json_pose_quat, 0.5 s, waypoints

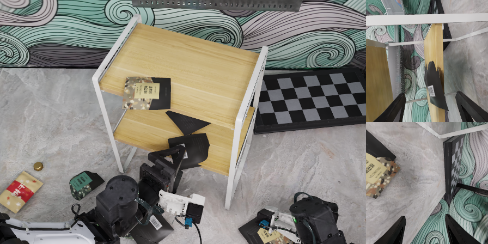R 232 -274 111, 74 -17 -65, 63 -15 76, 59. L 315 7 178, 78 -61 -14, -11 8 -99, 76. Camera -126 0 924, 59 0 -81, 0 -100 0
{"right": {"position": [0.232, -0.274, 0.111], "rotation": [0.330, 0.710, 0.564, 0.261], "gripper": 0.059}, "left": {"position": [0.315, 0.007, 0.178], "rotation": [0.287, -0.328, 0.678, -0.592], "gripper": 0.076}}

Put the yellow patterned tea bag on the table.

{"right": {"gripper": 0.055}, "left": {"rotation": [0.285, -0.330, 0.682, -0.587], "gripper": 0.014}}
